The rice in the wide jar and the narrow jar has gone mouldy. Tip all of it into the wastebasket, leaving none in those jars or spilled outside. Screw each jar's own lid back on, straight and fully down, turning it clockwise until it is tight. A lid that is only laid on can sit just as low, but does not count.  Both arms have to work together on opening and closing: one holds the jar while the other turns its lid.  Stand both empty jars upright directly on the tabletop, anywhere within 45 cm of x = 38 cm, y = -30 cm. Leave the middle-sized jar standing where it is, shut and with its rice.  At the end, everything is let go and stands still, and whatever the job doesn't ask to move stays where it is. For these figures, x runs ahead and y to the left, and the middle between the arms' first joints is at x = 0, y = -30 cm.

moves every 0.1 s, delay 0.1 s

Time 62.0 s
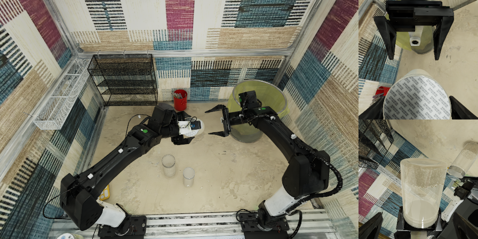C551 R531650372407536512513559421094 L515649362570552549514557419086

R500495500 L503497502
R500496500 L502502502
R500496499 L502502501
R500496499 L502502501
R500496499 L501502501
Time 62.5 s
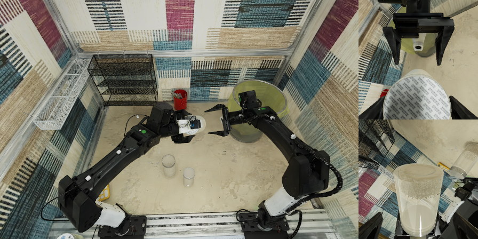C551 R530650373407536513512560421094 L516645362572548550515560421086

R500496499 L501502502
R500497499 L500502502
R500497499 L501501502
R500498499
hold
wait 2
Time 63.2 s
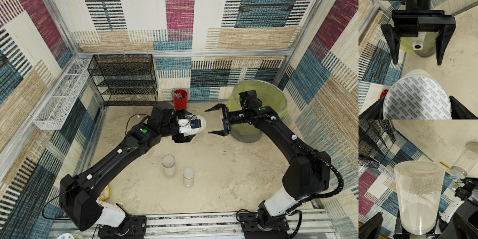C551 R530649373407535513512561422094 L516645363572548550515560421086

L498502500
L499502500
R490505500 L499502500
R479510500
R472514502
R473518504
R478518507
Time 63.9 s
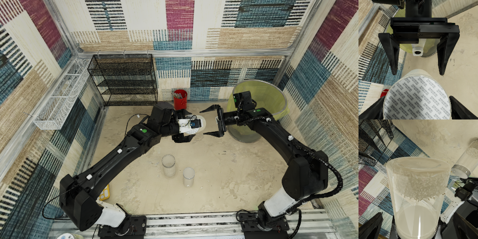C551 R524649371407535511514562423094 L516645363572548550515560421086

R485517509498502500500
R487519510497502500500
R489521510497502499500
R489523508496502498500
R490524507496502498500
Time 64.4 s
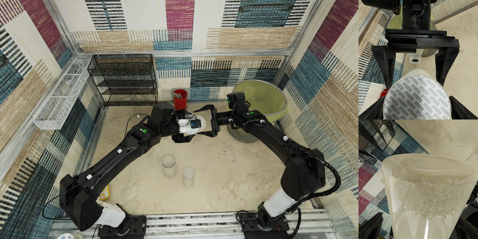C551 R517649372406533512513564424094 L516645363572548550515560421086

R491524507495502498500
R491524507495502498500
R491524507496501498500
R493522506496501498500
R496521506496501498500
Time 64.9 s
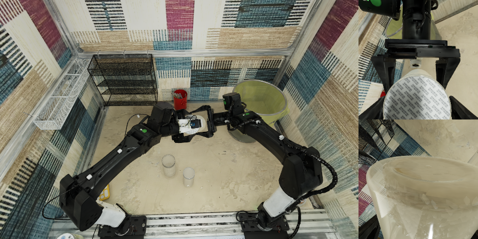C551 R514651372407533512513564424094 L516645363572548550515560421086

R498520506496502499500
R499520505496501499500
R499520505496501499500
R499519504496501498500
R499517503496501498500
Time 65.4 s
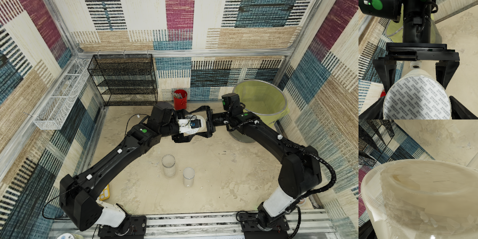C551 R513652373406533513512564424094 L516645363572548551515560421086

R500512502
R500505501
hold
hold
hold
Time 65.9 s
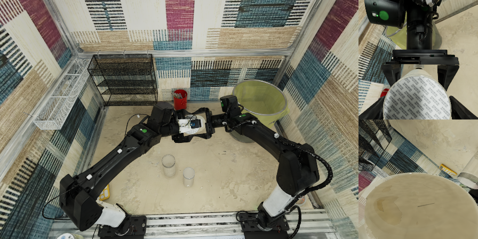C551 R513656374407535512513561422094 L516645363572548550515560421086

R500500500500500500460
R500500500500500500460
R500500499500500500460
R500500499500500500460
R500500499500500500460
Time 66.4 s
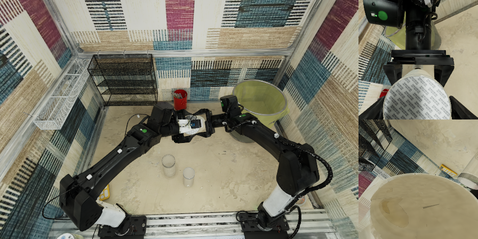C551 R513656374407535513512561422082 L516645363572548550515559421086

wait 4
R500499500 L500499500498494494490
L500498501495488489490
R500497501 L499497502492482484490
R499495501 L499494502491479482490
R499494502 L498493503490477481490
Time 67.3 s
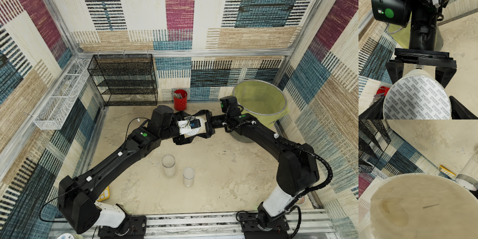C551 R513658374408536513513560421082 L516647362572546553523556420086

R499493502 L498493504490476480490
R499493502 L498493504489476479490
R499494502 L497494504489475479490
R499494503 L497494504489475479490
R499494502 L497494504490476479490
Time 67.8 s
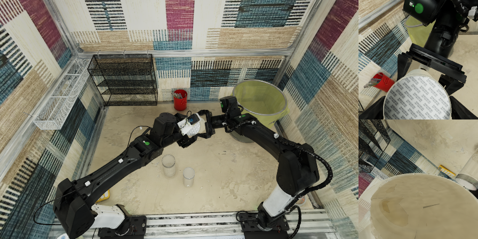C551 R513658373408536512513560421082 L516646363565539566553539425086

R499494502 L497495504490476478490
R499494502 L497495503490476478490
R499494502 L497495503490476478490
R499496501 L497496502490476479490
L497499502489476479490
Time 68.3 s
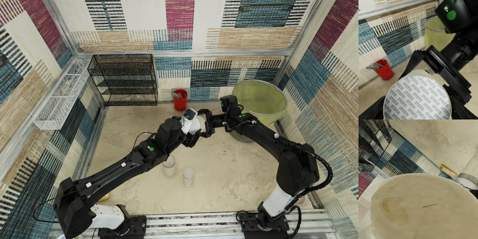C551 R513656374407535513513561422082 L516644364553533578578516440086

L498502502489477480490
R501502501 L498503503488477480490
R501502501 L498503503488477480490
R501502501 L499503502488477480490
R501502500 L499503501488477481490
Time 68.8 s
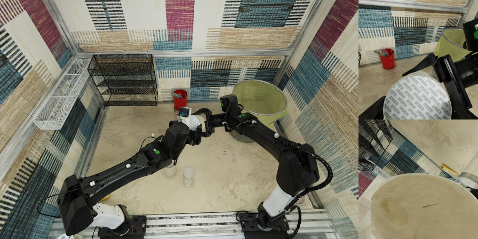C551 R513656374407535513512561421082 L515643365537531588593487466086

R501502499 L499503500488478482490
L499503499488478482490
R500501498 L497500495488478482490
R499501498 L495497492489479482490
R499502498 L493491487489480482490
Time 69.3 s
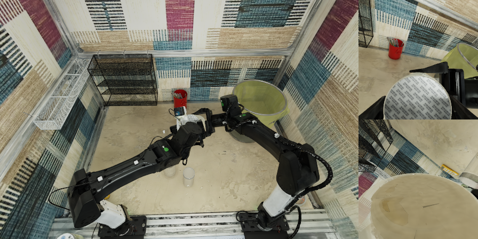C551 R513656375407535514511560421082 L514643366521535591593465492086

R500501498 L491488484490481484490
R500502499 L493490485492485488490
R500502499 L489495487493486493490
R500502499 L483506491493487499490
R500502499 L483508492493488502490
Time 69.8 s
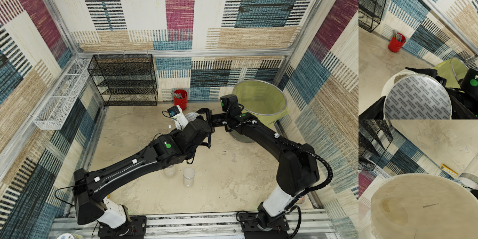C551 R513656374407535513512562422082 L515634362516539591581442511086

R500502499 L484506492494490503490
R500502499 L485504492495490504490
L485503492496491504490
L485503492496491505490
L485505494496492506490
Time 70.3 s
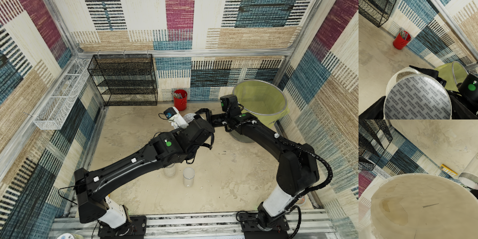C551 R513656374407535513512562422082 L513633360511543590575437521086

L487506496497493507490
L488508497498495508490
L489509498498496509490
L490508498499496509490
L490508499499496509490
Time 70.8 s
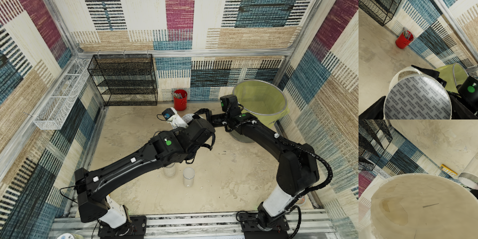C551 R513656374407535513512561422082 L511632358509545589573436525086

L491507499499497508490
L493504499499498506490
L494501499500499504490
L497500499
hold
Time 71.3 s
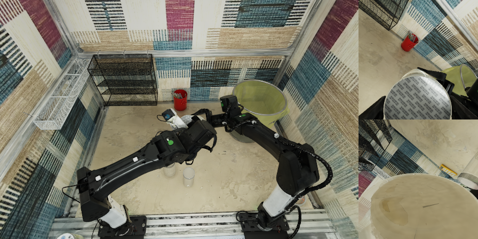C551 R513656374407535513512561422082 L509634358503546589576442528086

hold
hold
hold
R503490508503502499490
R505481517506504498490
R512464529511508496490
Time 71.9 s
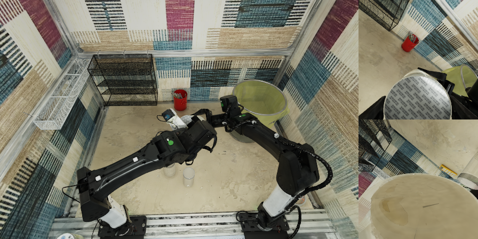C551 R513656374408536513512560421082 L509634358502546589576442528086

R520448540517512495490
R532442542519515494490
R542446542518517493490
R551456537514518492490
R556462533512519493490
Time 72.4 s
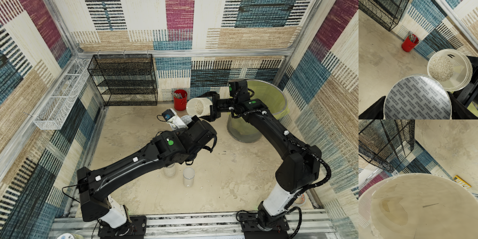C551 R519639386412536531505572431082 L509634358502546589577442528086

R554470526510517494490
R551475521509516495490
R547473516509514496490
R532472508509509497490
R534468507511509498490
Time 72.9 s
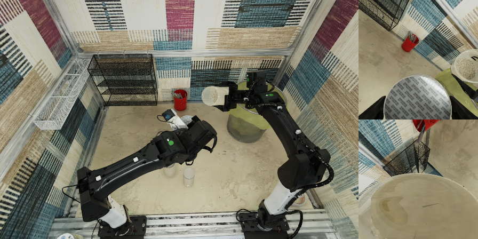C551 R539633397424539551495576435082 L509634358502546589577442528086

R538467507511510499490
R545466508512512499490
R537466505512510499490
R537466504512510499490
R538467505512510500490
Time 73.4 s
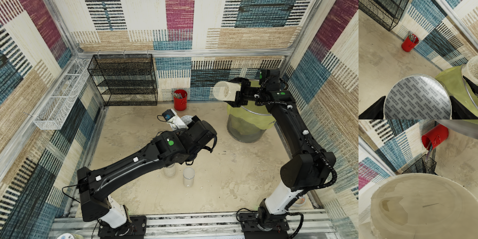C551 R553630403432539562488577438082 L509634358502546589577442528086

R544468508512512500490
R536470506511510500490
R536472506511510500490
R537473506511510500490
R544473508512512501490
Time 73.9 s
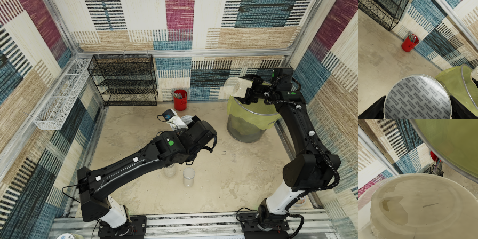C551 R567628407440537571480579443082 L509634358502546589577442528086

R536474505511510500490
R536474505511510500490
R537473506512510500490
R544474509512512500490
R536476506511510500490
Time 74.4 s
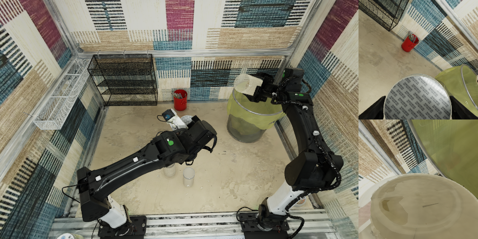C551 R578627410448534579473581448082 L509634358503546589577442528086

R535477507511509499490
R532480508511508499490
R533481509510508499490
R533484510509508499490
R529486510508508499490
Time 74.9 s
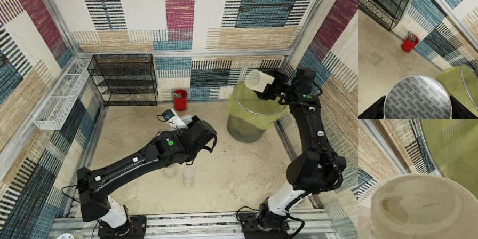C551 R593625413458528586466583456082 L509634358503546589577442528086

R524488510508506499490
R520488508507505499490
R519488507507505498490
R518489506507505498490
R518489506507505498490
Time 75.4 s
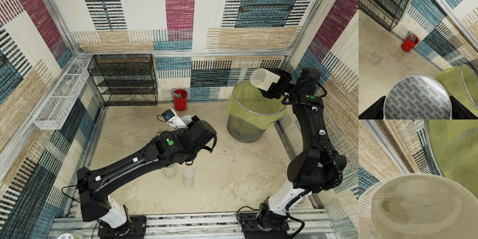C551 R598624415462525589463584460082 L509634358503546589577442528086

R518490506506505498490
R518490506506505498490
R516490506514499477490
R513489504522492456490
R510488503529487437490
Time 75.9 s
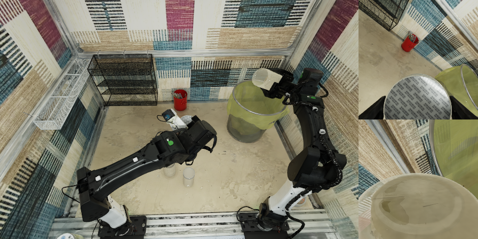C551 R602625416465524590469588464082 L509634358503546589577442528086

R509487503533485427490
R509487502535483422490
R508487502536482420490
R508487502536482418490
R508487502536482418490
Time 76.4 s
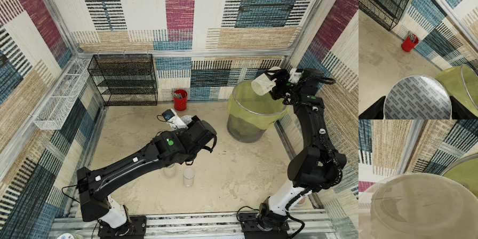C551 R601624416462523590548588498082 L509634358503546589577442528086

R508488502536482418490
R508488502536482418490
R508489502527487440490
R508490501518493461490
R508492501511497479490
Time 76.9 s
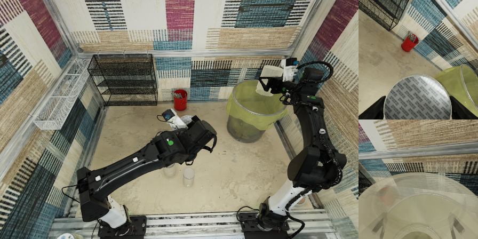C551 R600624416461523589592518536082 L509634358503546589577442528086

R507492501507499488490
R508492500505501493490
R507493500504501496490
R507493500503501498490
R505494500
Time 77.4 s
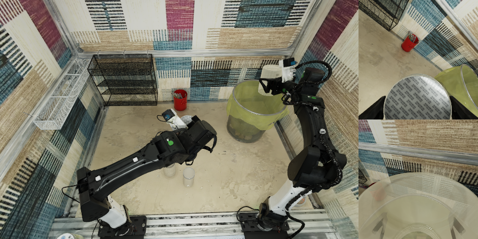C551 R601624416461523589592504539082 L509634358503546589577442528086

R502495500
R500496500
R499497500
hold
hold
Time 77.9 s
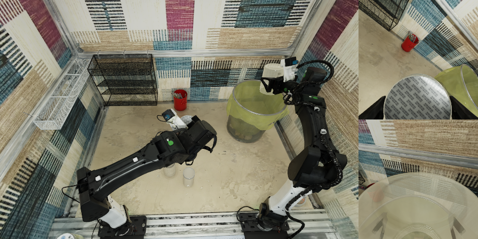C551 R603622416462521590592501539082 L509634358503546589577442528086

hold
R499500500491505522490
R499500500483510544490
R499501500477514562490
R499503500473516571490
R499504500471517576490
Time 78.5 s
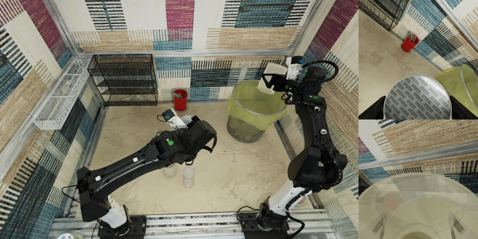C551 R603621416462520591590531531082 L509634358503546589577442528086

R499504500470517578490
R485505494473512559490
R471506489477505540490
R474506489484501522490
R466502484487498514490
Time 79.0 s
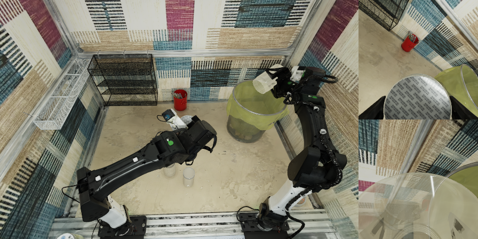C551 R601622417463522590540591495082 L509634358503546589577442528086

R463498479488497510490
R458496475488495508490
R453495473488494507490
R453496473488493506490
R456500473488494506490
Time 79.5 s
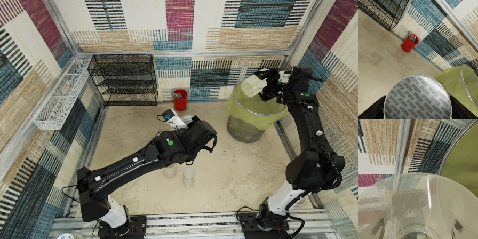C551 R588624413455529584530594484082 L509634358503546589577442528086

R456503474487494506490
R457504473486494507490
R457503474487494506490
R457503474487493506490
R457503473487493507490
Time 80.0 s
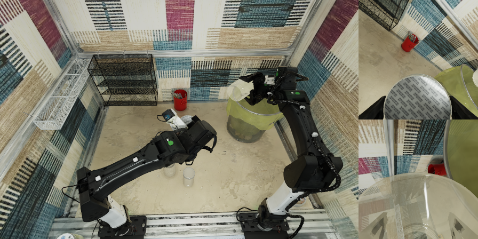C551 R568626406443538573525593471082 L509634358503546589577442528086

R458503474487493507490
R457506474486493507490
R456506474486492507490
R457508476486492508490
R457511477485491508490
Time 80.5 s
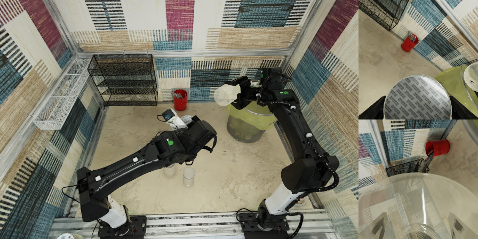C551 R553628399434542562522590462082 L509634358503546589577442528086

R457516478484491508490
R458519479484491508490
R458524480483491509490
R459528480482491509490
R462530482482492508490
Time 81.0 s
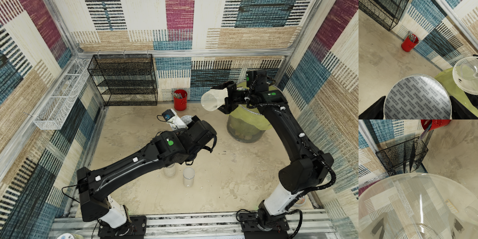C551 R535631391423543547518585451082 L509634358503546589577442528086

R463532481482492509490
R463532480482492509490
R467530480484492509490
R469530478484492509490
R471532476483491510490
